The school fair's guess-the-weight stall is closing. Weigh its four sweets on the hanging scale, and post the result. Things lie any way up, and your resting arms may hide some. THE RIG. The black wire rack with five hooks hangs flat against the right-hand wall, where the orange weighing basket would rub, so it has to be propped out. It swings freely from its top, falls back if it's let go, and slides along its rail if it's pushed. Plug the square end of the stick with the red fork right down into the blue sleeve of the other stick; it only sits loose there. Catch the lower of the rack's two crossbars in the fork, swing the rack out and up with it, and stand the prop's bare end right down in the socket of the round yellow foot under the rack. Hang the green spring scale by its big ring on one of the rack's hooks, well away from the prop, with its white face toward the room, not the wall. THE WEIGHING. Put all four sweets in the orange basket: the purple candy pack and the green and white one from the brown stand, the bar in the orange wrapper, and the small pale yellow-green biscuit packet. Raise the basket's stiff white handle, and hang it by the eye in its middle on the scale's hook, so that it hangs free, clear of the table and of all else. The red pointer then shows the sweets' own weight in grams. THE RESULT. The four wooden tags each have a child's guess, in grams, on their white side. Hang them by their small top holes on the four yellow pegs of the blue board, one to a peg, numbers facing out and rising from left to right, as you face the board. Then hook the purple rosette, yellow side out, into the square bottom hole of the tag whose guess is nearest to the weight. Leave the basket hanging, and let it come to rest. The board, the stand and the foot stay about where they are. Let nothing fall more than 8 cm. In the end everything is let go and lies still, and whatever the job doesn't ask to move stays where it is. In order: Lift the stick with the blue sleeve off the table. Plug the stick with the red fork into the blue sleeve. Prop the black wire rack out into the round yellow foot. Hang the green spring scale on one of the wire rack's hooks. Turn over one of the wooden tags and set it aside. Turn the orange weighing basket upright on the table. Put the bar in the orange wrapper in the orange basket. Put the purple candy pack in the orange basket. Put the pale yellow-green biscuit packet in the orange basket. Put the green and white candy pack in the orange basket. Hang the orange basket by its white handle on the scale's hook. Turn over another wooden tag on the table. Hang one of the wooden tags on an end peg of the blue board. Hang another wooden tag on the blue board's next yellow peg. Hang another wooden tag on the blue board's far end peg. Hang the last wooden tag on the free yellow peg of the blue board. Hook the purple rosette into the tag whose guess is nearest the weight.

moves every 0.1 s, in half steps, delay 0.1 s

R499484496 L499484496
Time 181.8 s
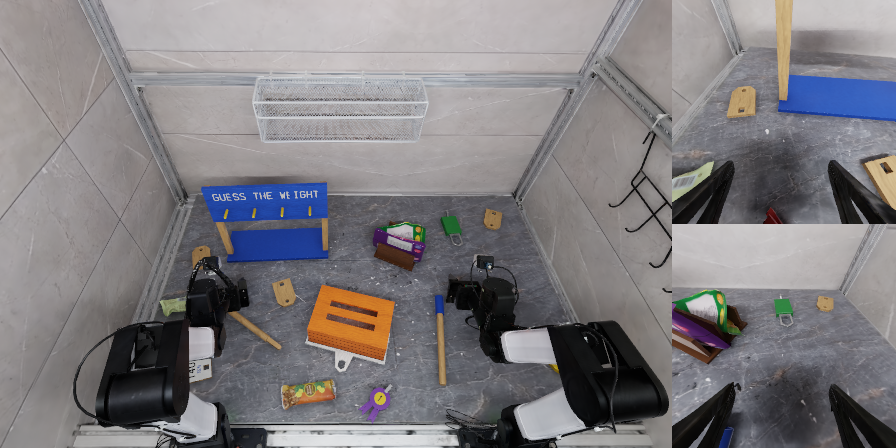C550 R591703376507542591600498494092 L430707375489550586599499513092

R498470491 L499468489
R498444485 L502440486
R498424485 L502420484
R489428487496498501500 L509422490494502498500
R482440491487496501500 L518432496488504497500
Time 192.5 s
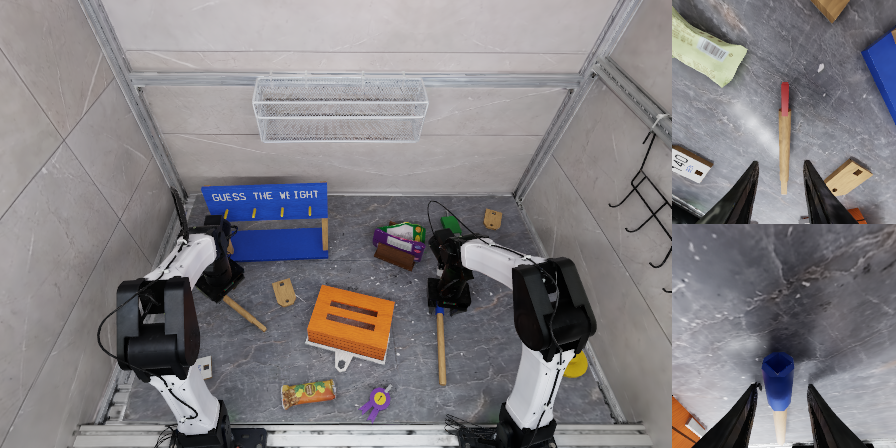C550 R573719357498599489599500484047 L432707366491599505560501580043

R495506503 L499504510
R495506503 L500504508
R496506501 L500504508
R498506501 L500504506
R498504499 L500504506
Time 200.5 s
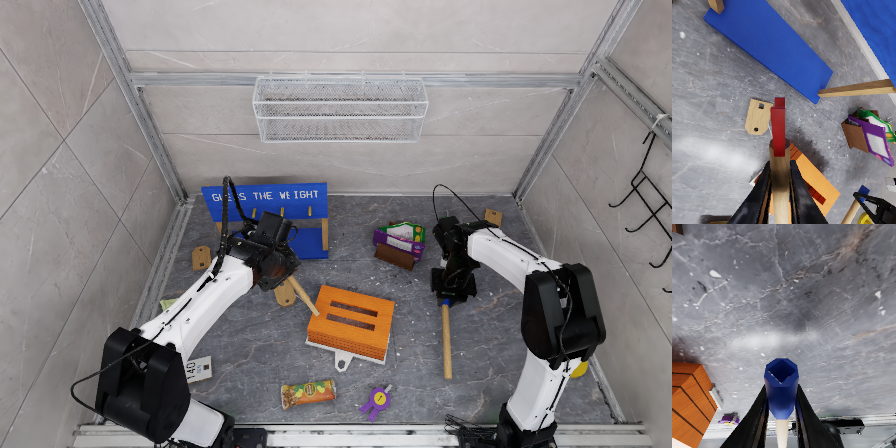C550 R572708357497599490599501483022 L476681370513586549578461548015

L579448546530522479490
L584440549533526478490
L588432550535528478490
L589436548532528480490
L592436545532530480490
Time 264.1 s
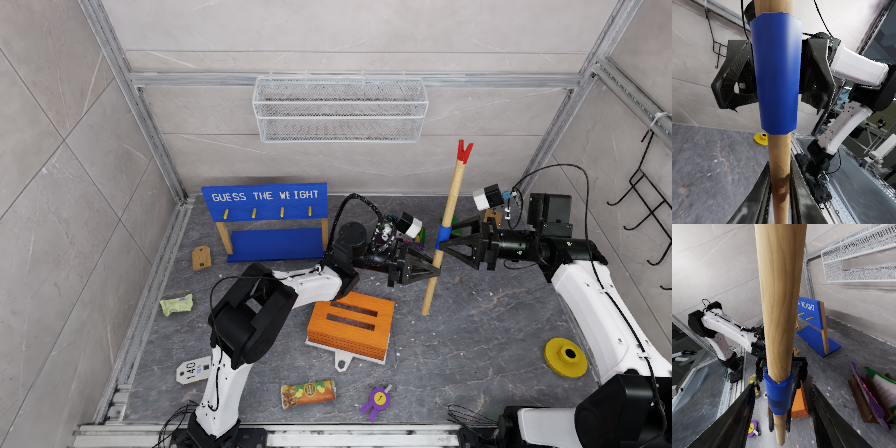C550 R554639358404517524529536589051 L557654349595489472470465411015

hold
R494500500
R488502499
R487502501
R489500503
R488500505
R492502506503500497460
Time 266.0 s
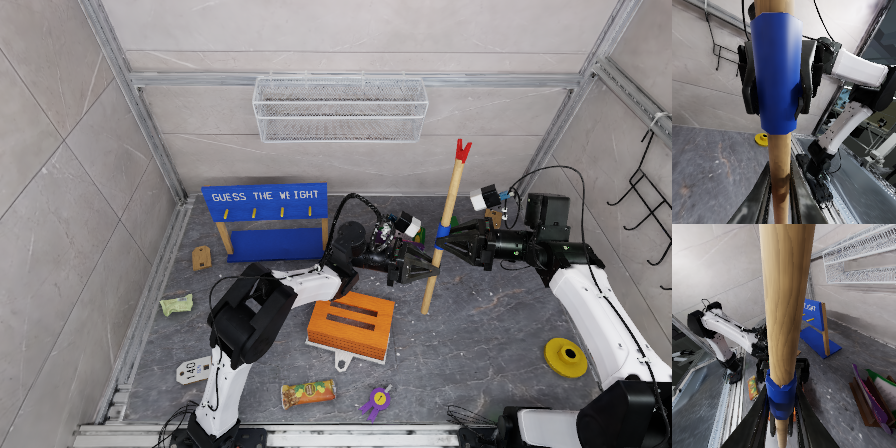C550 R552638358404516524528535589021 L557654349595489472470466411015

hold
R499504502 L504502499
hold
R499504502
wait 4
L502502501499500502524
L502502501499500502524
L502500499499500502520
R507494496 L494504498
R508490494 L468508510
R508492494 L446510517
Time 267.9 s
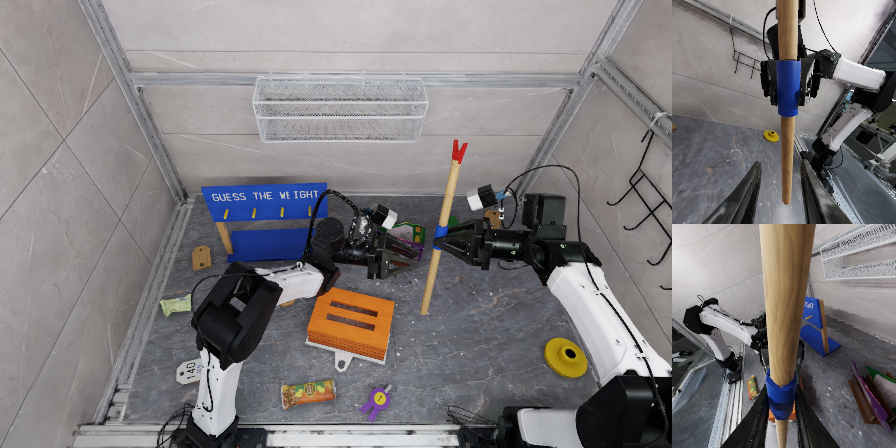C550 R552640358405518525530536588022 L545654356597489480477465409038

R527522507484528490490 L491512481502508501500
R535536516477538486490 L492514481499508502500
R542548519471546484490 L492518483499508502500
R548554523467550483490 L495514486499506502500
R552556522467552483490 L496508493
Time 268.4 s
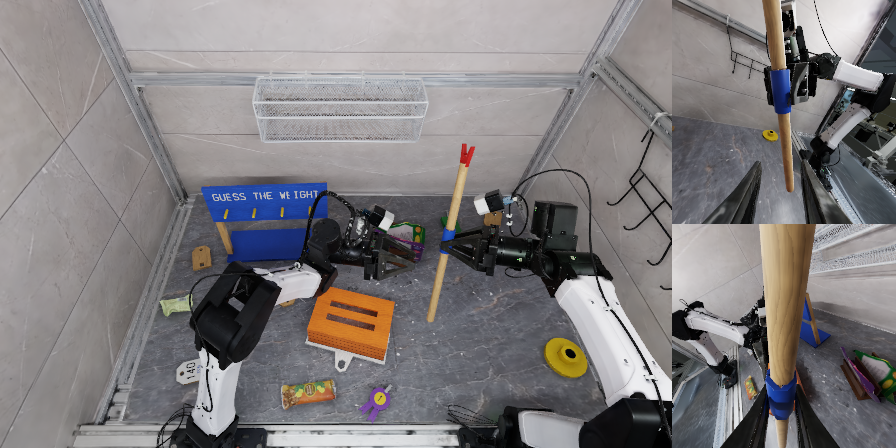C550 R557644358412526539547543577022 L545655354597489477474466409038

R556554523467554483490 L499506498
R561554518469556484490
R564554517471558486490
R569554514473558487490
R571552513473558487490
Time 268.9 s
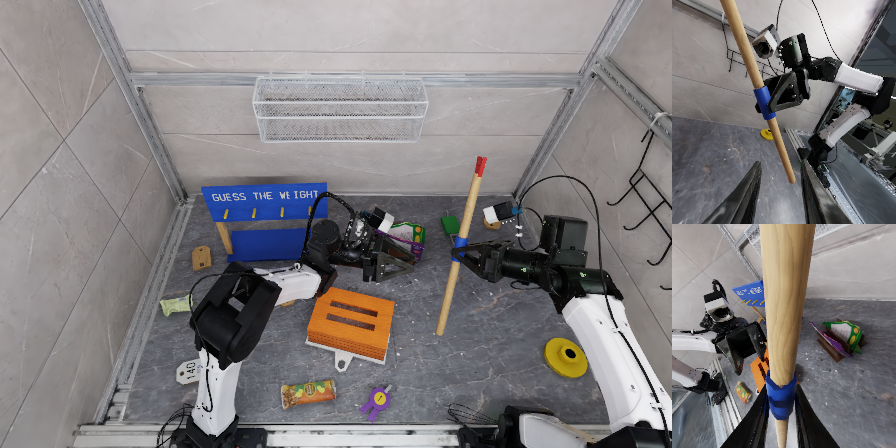C550 R567652359428541556569551551022 L544655353596489475473466410038

R576548510474560487490
R577548508476560488490
R578546502478560488490
R581544501480560489490
R583542497480562489490
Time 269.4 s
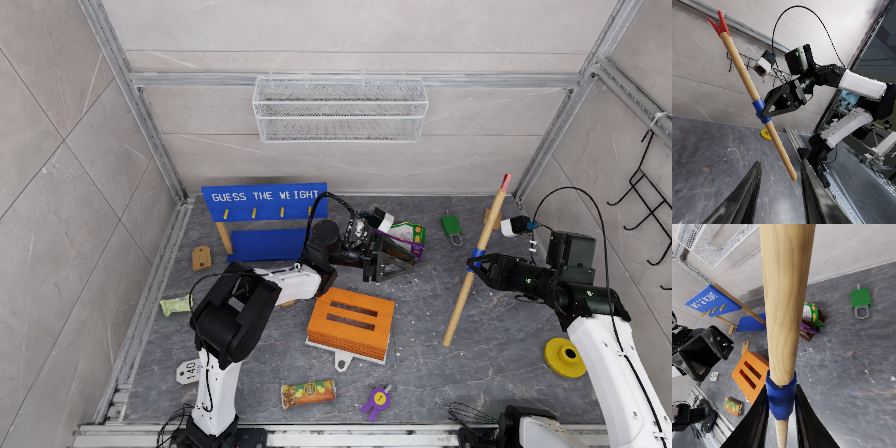C550 R578660357451554568583552518022 L544655353596489475473466410038

R586540494482562489490
R587538490485564488490
R590536487487564488490
R589534482487564488490
R592532481489564489490
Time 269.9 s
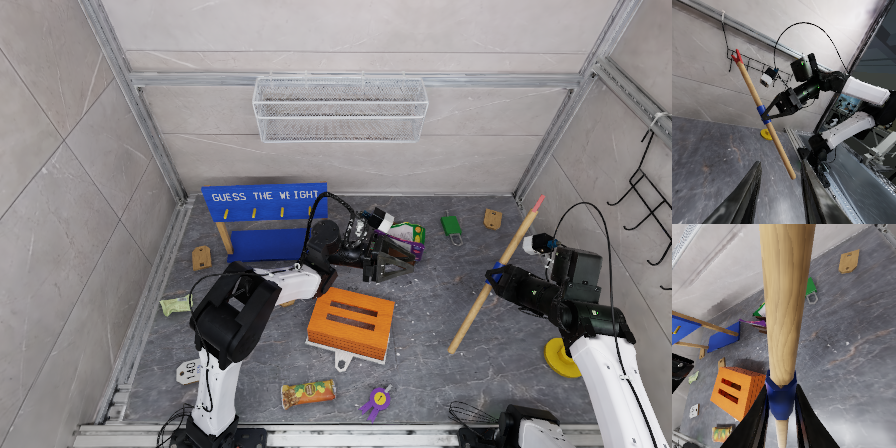C550 R591668353477564574586549484022 L544655353596489475473466410038

R591530476491566487490
R593528471493566488490
R592524466493566486490
R594520465495566486490
R591520462495566486490
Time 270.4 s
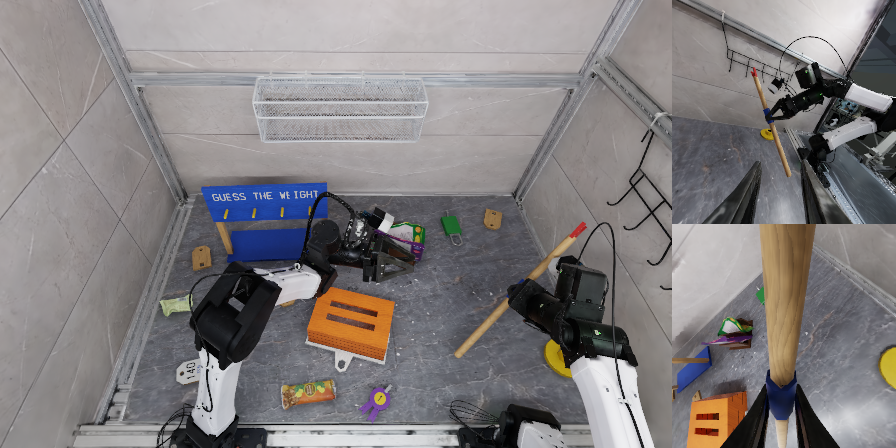C550 R603674346505569572577544453022 L544655353596489475473466410038

R590520458497566487490
R589516451498568485490
R588512449500568484490
R587508446501566482490
R583508445501564482490
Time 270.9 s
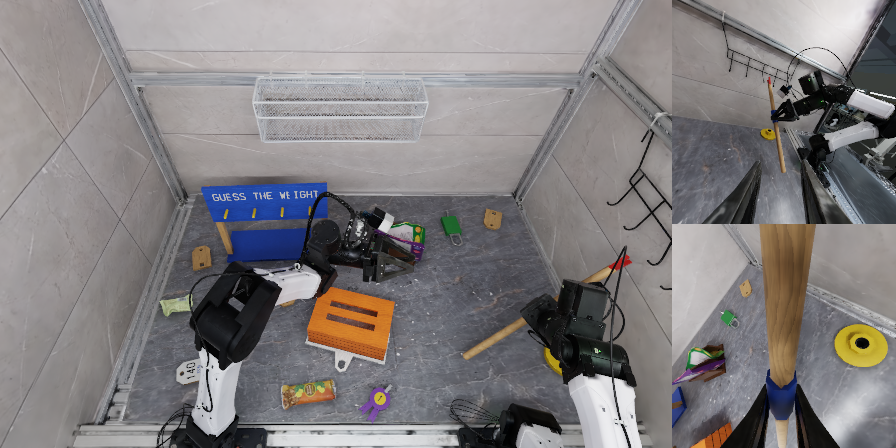C550 R615678337532570564558539428022 L544655354596489476474466410038

R567502460502550484490
R564500467502542484490 L514502495502490501500
R562498475502534484490 L525504490506482502500
R562498477502532484490 L530502487508478502500
R549492488502522486490 L524486488511482499500
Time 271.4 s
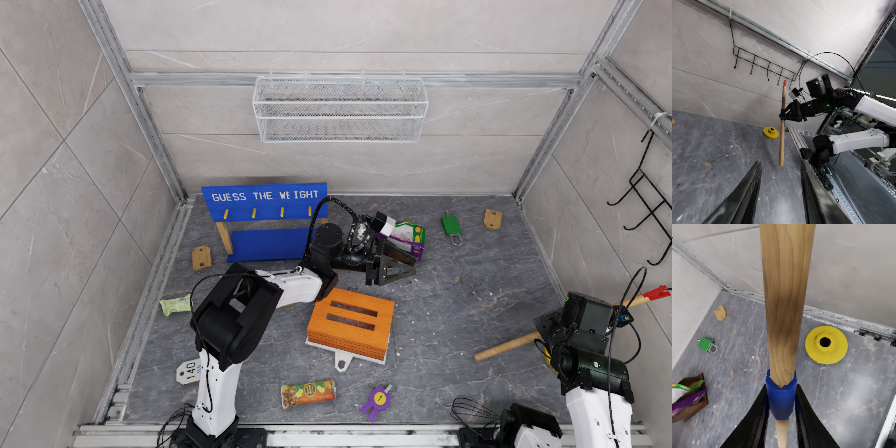C550 R624681330547569555542537417022 L547659352598492481480463409038

R544484499506516485490 L514476495513484497500
R542482505506510485490 L506476502513486497500
R542484507506508485490 L504482499513488499500
R539486510506504487490 L505482495513490499500
R536486514505502489490 L507482489513492499500
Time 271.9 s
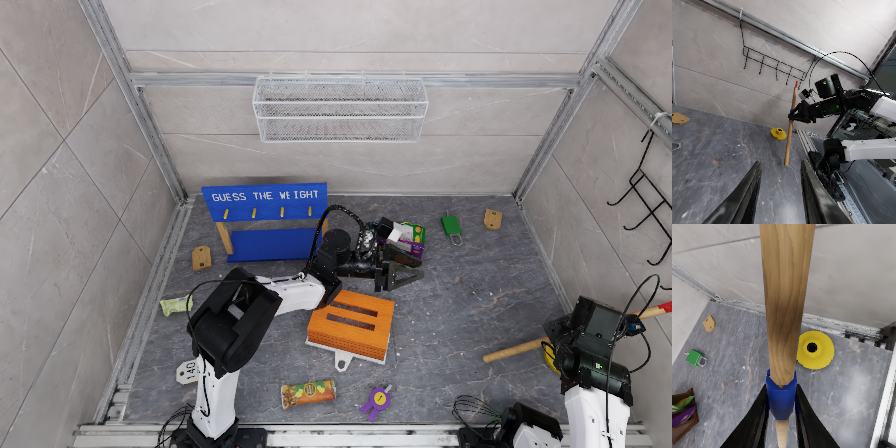C550 R629682328552568552537536415022 L550660353599494490489466407038

R535486516503502488490 L507480489513492499500
R531488516503500488490 L504480491511494499500
R527486515503500488490 L502478492509496498500
R524484512506502487490 L500476494509498496500
R522484512505502489490 L498474493509500496500
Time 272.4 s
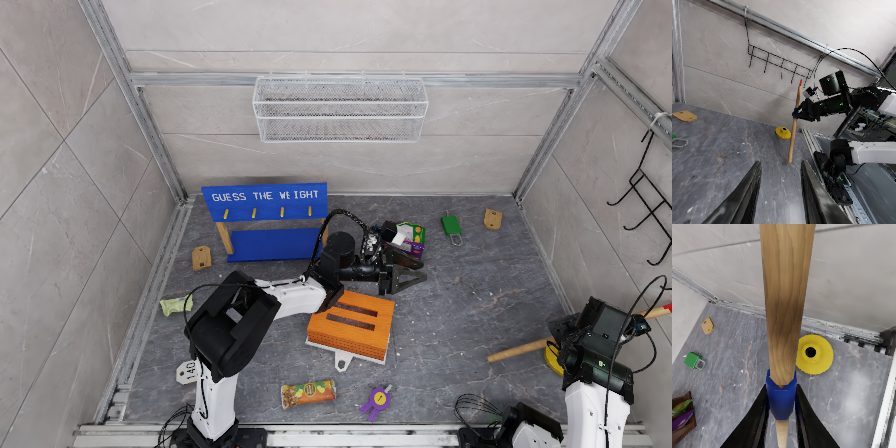C550 R631682328551568552538537415022 L551661352600497494493467406038

R520486511503502488490 L498474491510502494500
R520484509503504488490 L497472489510502494500
R520484509503504488490 L499474489508502494500
R519484507503504488490 L498480491507502496500
R515488504503504490490 L499488496505502497500
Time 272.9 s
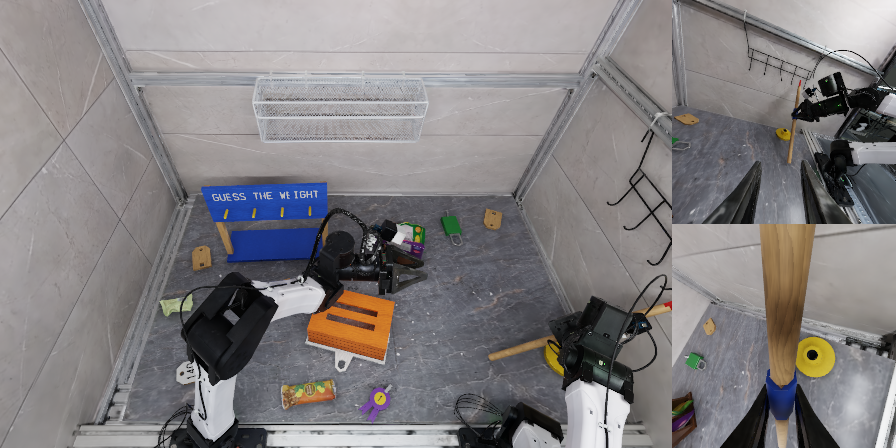C550 R632681329552567553539537415022 L551658352600496494493470405038

R512490503502504492490 L501496498
R506496500
hold
hold
R496504499
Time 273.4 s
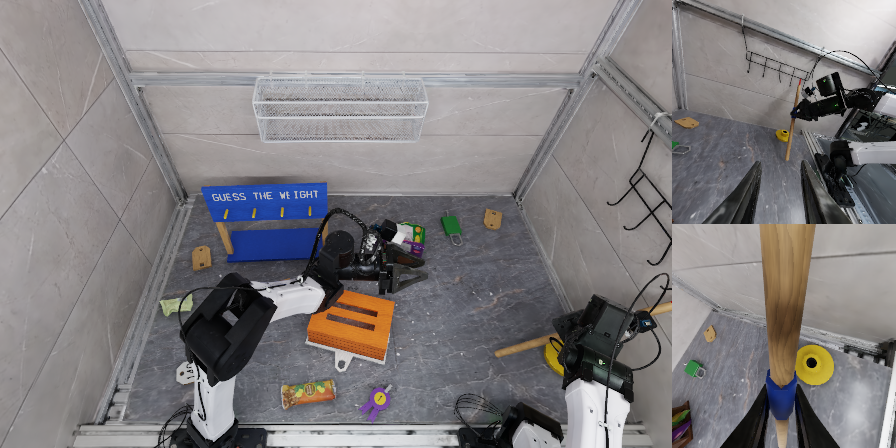C550 R634680329556564552538536415022 L551657351600495494493471405038

R496502501
hold
hold
hold
hold
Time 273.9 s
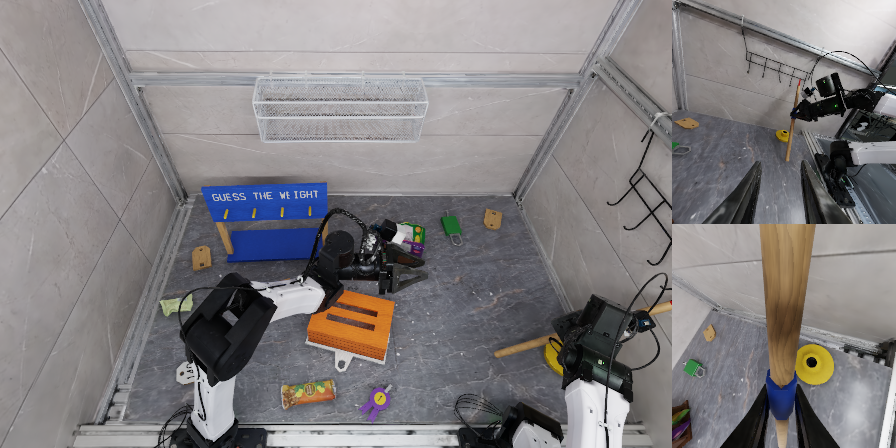C550 R634680329556564552539536415022 L551657351600495494493471404038

R508500502500500500490
R517500505499500496490
R527498507500500494490
R534494513501498490490
R530486512502496492490
R526480513504494493490
R520472511503494495490
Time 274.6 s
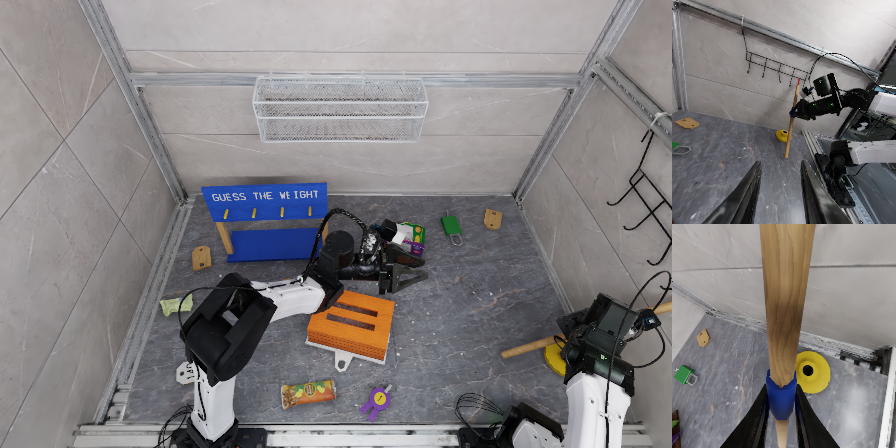C550 R639681330559564550538532413022 L551657351600495494493471404038

R520466511505494495490
R509460513505494495490
R498456514507494496490
R486460513507494496490
R479470509505496497490
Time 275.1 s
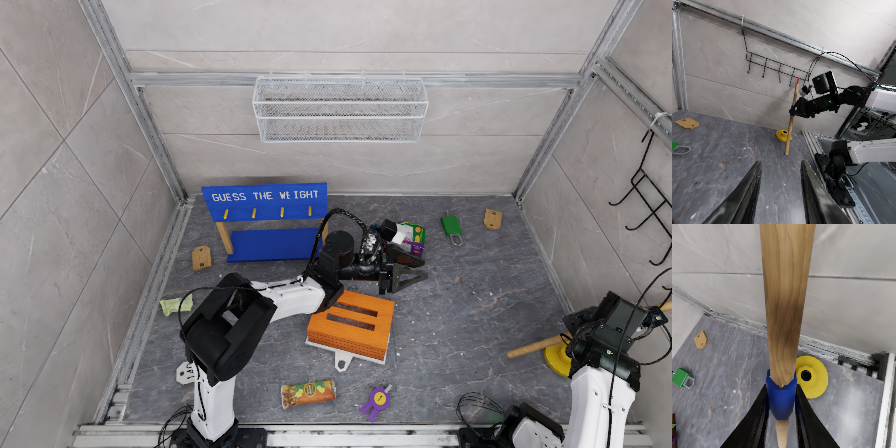C550 R640678331558563551540532414022 L551657351600495494493471404038

R479478503
R486482496
R491482494
R489482495
R486480496503502497490
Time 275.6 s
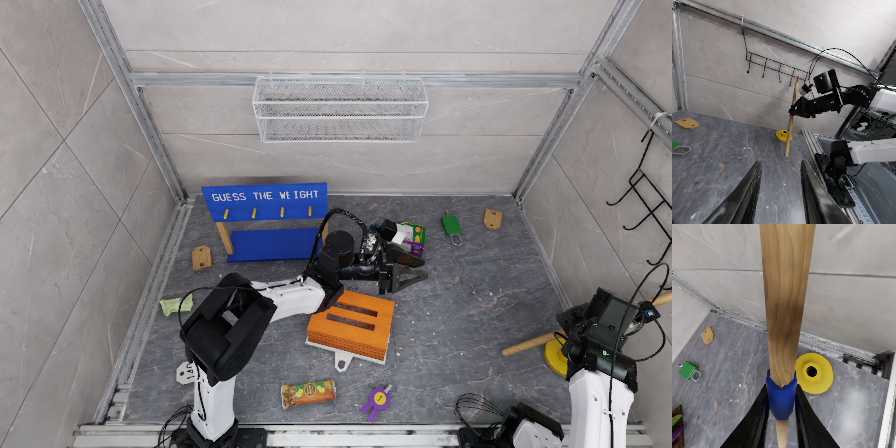C550 R637678332558563552542532415022 L551657351600495494493471404038

R488480497
R495482495
R500486494
R502488494
R501488496
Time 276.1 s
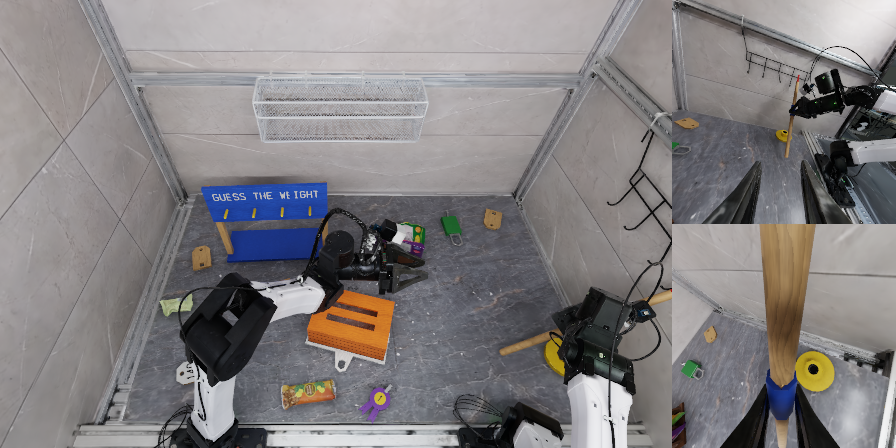C550 R635677332559562552542532415022 L551657351600495494493471404038

R501488498
R501488498
R501486498
R500488500
R500492500
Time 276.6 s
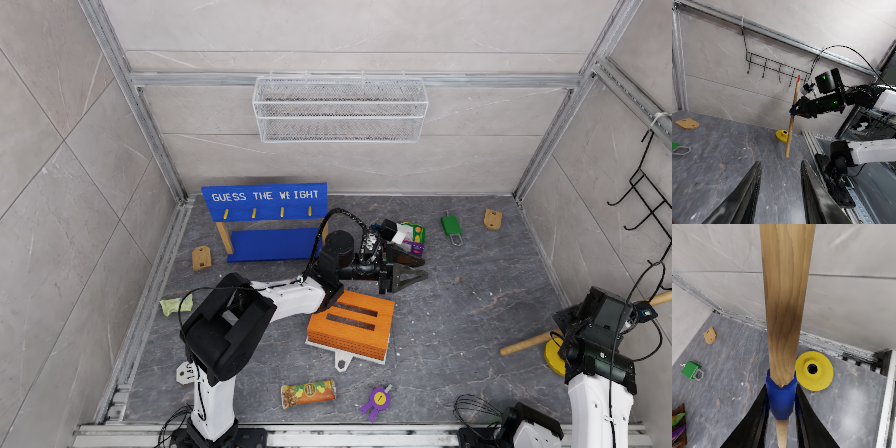C550 R635676331559562552542532415022 L551657351600495494493471404038

hold
hold
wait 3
R511502499
R521506499502502501490
R529508501
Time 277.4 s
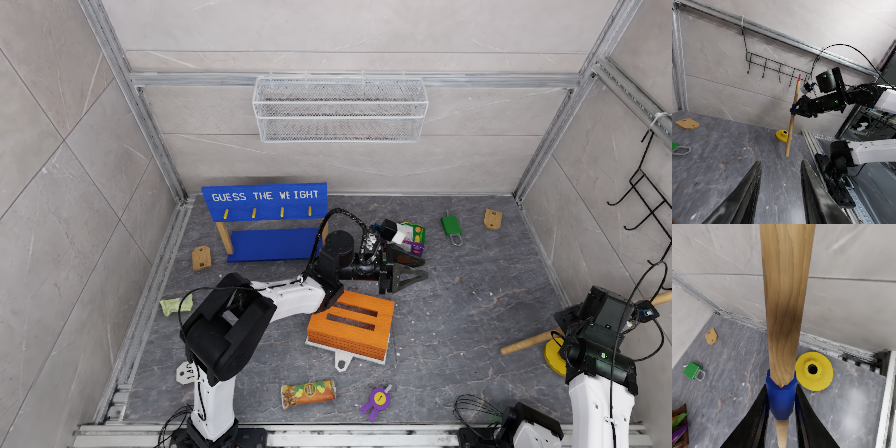C550 R636675331560562551540532414022 L551657351600495494493471404038

R531506506
R513512512503494503490
R496522515502490507490
R484524514502490507490
R480528511502492507490
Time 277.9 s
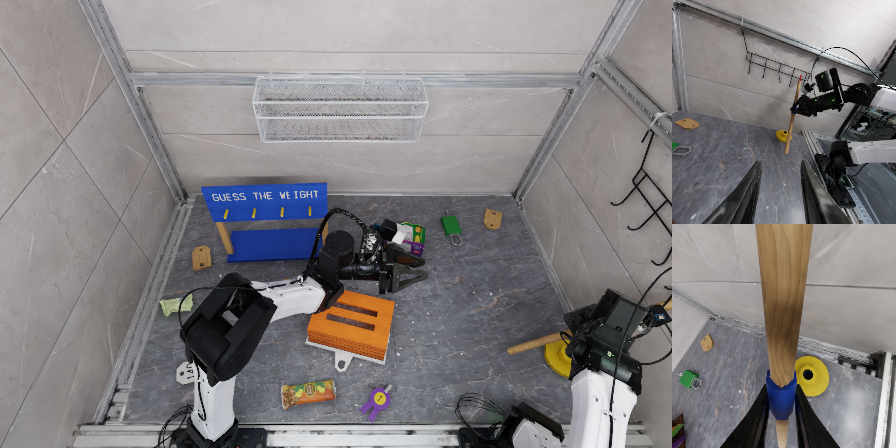C550 R639676330560563550538533414022 L551657351600495494493471404038

R479530509500494506490
R478528506502496507490
R480526505500498506490
R482528499500500508490
R486528496498502508490
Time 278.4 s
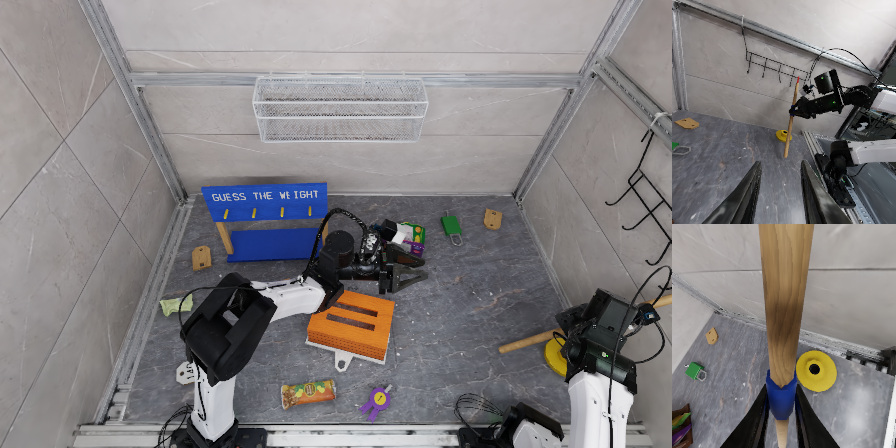C550 R636678332556563553540536416022 L551657351600495494493471404038

R491528494497502505490
R494526492495502505490
R496526493495502503490
R496526493
R495524495
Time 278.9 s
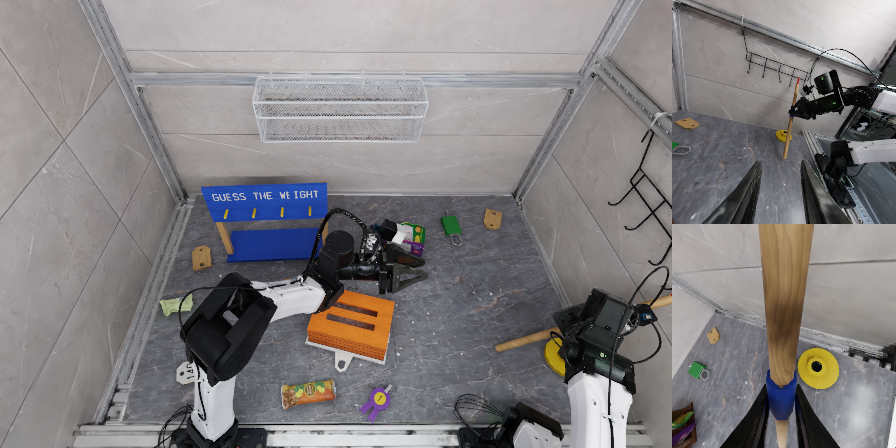C550 R635679332556564553539536415022 L551657351600495494493471404038

R497518495
R501508498
R500504500
hold
hold
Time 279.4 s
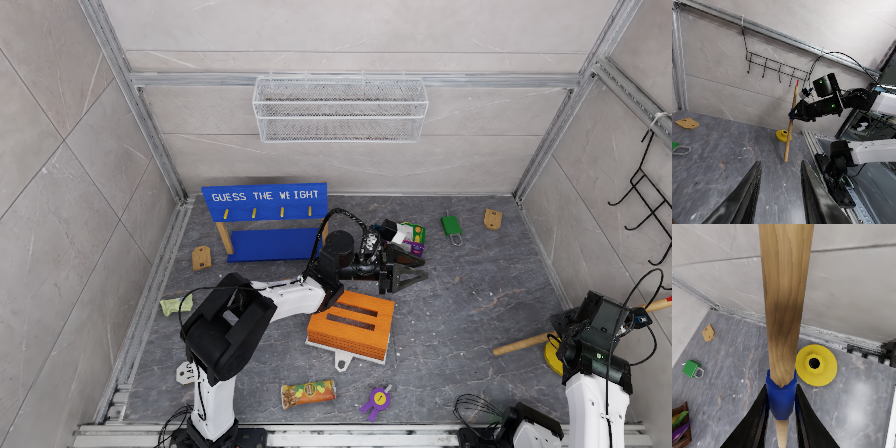C550 R634681331555565552538535414022 L551657351600495494493471404038

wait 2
R513496499501500496490
R526492496500500492490
R534484497501498490490
R532478502501496488490
R527470509503492490490
R521464514504492493490
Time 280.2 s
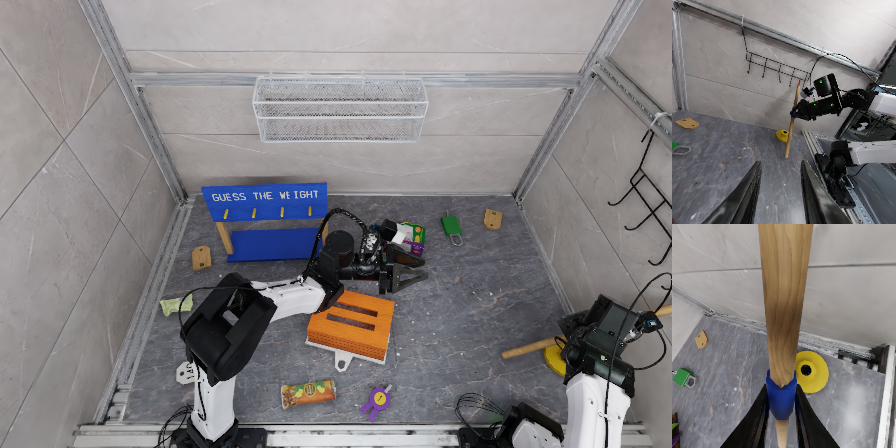C550 R639680329560563549537533413022 L551657351600495494493471404038

R515458514505492495490
R506452518505492495490
R492456516508492494490
R482468512505494495490
R478476506503494497490
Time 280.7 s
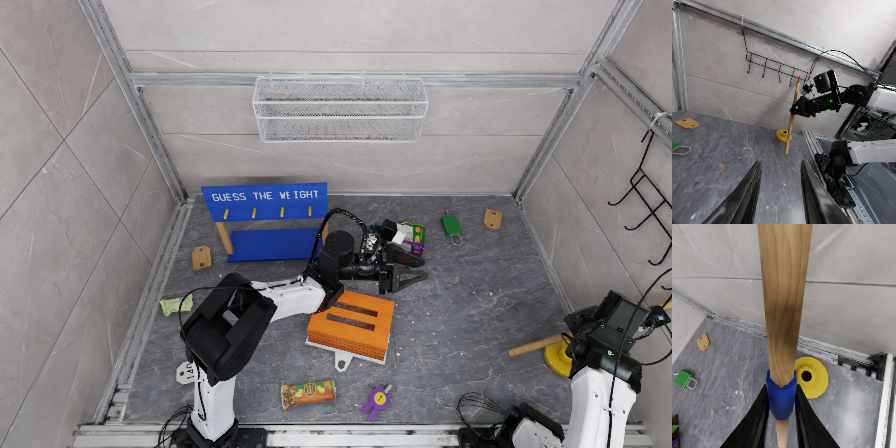C550 R640677331559563551540532414022 L551657351600495494493471404038

R485480502
R488482499
R488482499
R484480500
R486478498503502497490
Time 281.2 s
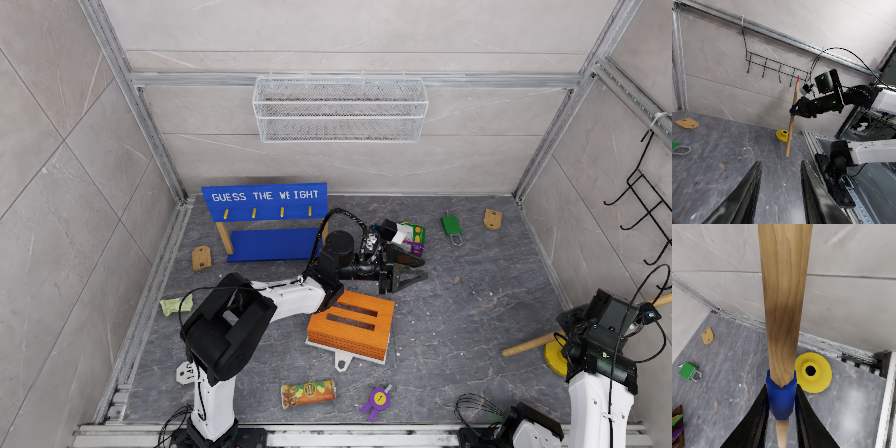C550 R636677331558563552541532415022 L551657351600495494493471404038

R492478498503502497490
R501480498503504497490
R504480499505504497490
R502480501
R502480501
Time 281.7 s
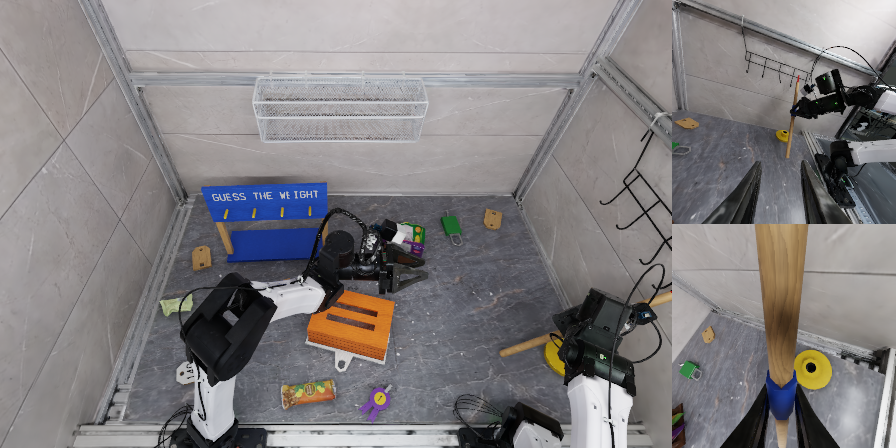C550 R635677331559563551541532414022 L551657351600495494493471404038

R501480502
R501482502
R501488502
R502496501
hold
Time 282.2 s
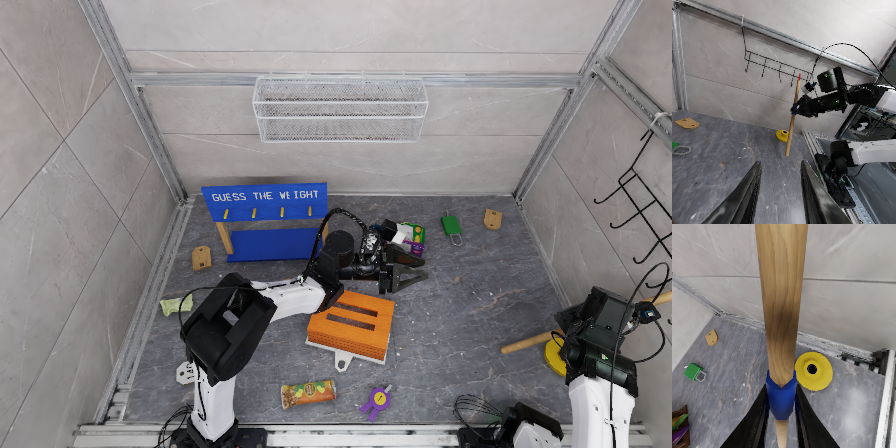C550 R635675331560561552541533415022 L551657351600495494493471404038

hold
R489502495499500496490
R476504489500500494490
R468500489499500489490
R472500490498504485490
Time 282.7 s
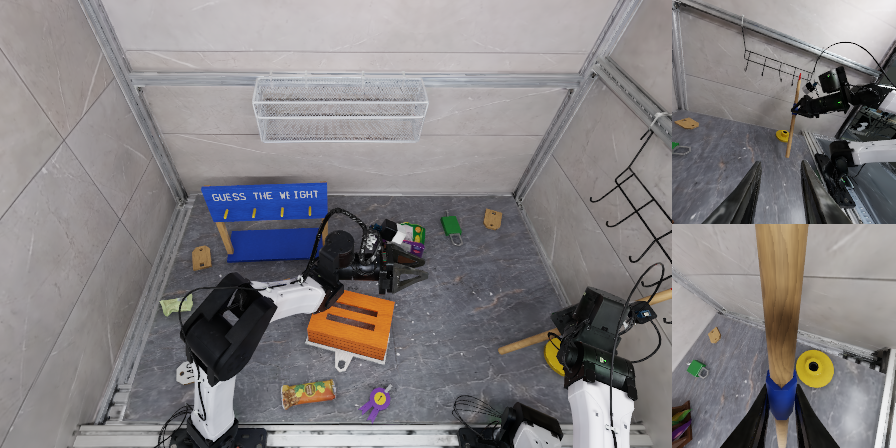C550 R631674331559559555544533416022 L551657351600495494493471404038

R484498492497508481490
R492494490498510477490
R506490485497512470490
R512486485497514466490
R525480484496514460490
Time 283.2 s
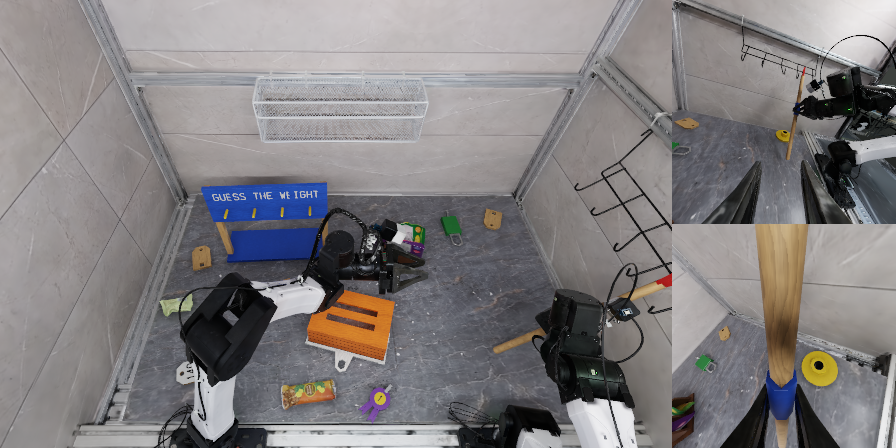C550 R626670331565550557550529418022 L551657351600495494493471404038

R535472486498514454490
R542470488498512454490
R544466491499512456490
R544468497498508460490
R542472497500508463490
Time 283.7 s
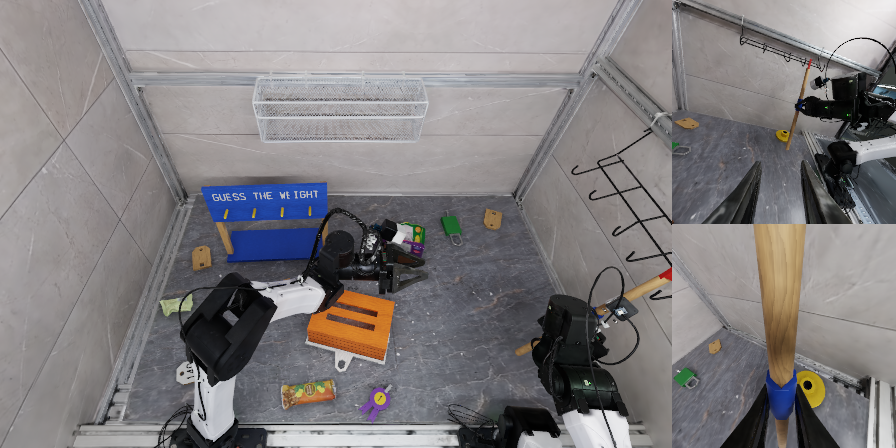C550 R631665329577534554552516416022 L551657351600495494493471404038

R541476501500506467490
R536478503502502469490
R536480505501500471490
R530484510503498472490
R519486513505494481490
